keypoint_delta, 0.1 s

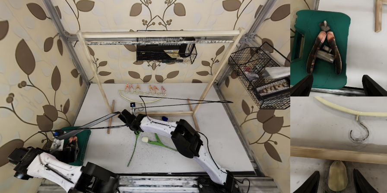R -77 767 440, -7 73 68, 99 0 11, 57. L -387 661 189, -4 86 51, 99 -1 11, 84. Camera 802, 0 77 64, 100 0 0

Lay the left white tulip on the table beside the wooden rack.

R501512500506503499497501499 L500500500505500500496501499
